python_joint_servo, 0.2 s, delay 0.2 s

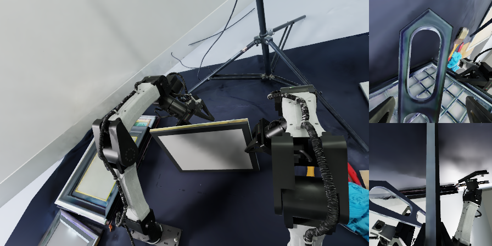R joints 3 109 81 -75 -52 83, 300 -82 140, -19 78 -60, -98 -13 15, 15. L joints -5 122 107 -84 46 -12, 369 80 153, -18 -70 -69, 26 -71 65, 92. Camera 2 -207 746, 48 47 -74, 25 -88 -39
right.servo_j([0.055, 1.903, 1.407, -1.316, -0.905, 1.450])
right.gripper.move(0.015)
left.servo_j([-0.082, 2.130, 1.859, -1.470, 0.795, -0.201])
left.gripper.move(0.092)

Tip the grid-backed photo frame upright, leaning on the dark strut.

right.servo_j([0.063, 1.959, 1.478, -1.460, -0.940, 1.453])
right.gripper.move(0.000)
left.servo_j([0.057, 2.190, 2.004, -1.599, 0.787, -0.106])
left.gripper.move(0.094)
